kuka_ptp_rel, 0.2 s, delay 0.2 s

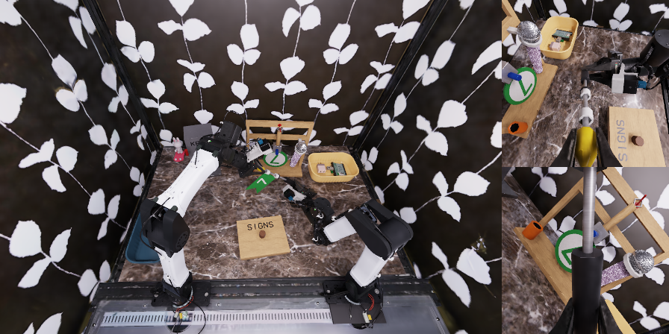R joints 28 101 23 77 8 -49, 382 -130 150, 94 34 -1, 23 -61 76, 22. L joints -25 103 107 -58 37 40, 357 22 279, 15 -75 -65, -98 -21 2, 19. Camera -131 74 873, 64 -2 -77, -1 -100 1

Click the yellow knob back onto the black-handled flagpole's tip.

R: PTP_REL {A1 -0.28, A2 0.13, A3 0.05, A4 0.42, A5 -0.90, A6 -0.07}
R: GRIP(9.0)
L: PTP_REL {A1 -0.17, A2 0.05, A3 -0.56, A4 0.67, A5 -0.03, A6 -0.06}
L: GRIP(13.2)
